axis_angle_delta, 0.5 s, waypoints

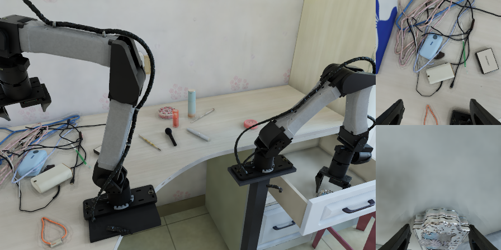R -46 -510 -154, -11 22 -97, -86 -51 -2, 72. L 147 426 262, 47 11 -87, 24 -97 1, 81. Camera -614 244 605, 82 -29 -50, -33 -94 0

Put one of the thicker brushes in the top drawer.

right position: 1.8 1.8 18.4; rotation: -0.12 -0.83 0.55 2.9; gripper: 7.2
left position: 0.0 0.0 0.0; rotation: -0.43 0.25 -0.87 0.1; gripper: 8.2
